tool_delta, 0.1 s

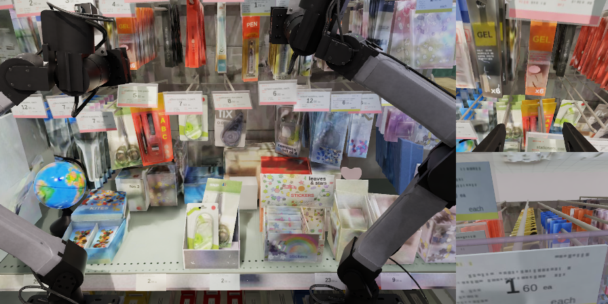R 140 18 761, 6 -13 99, 100 2 -5, 60. L -246 101 717, 1 2 100, 100 -10 -1, 59. Camera 609, 0 39 92, 100 1 0

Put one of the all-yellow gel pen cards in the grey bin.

R500492513505499498499 L533507518502502510501
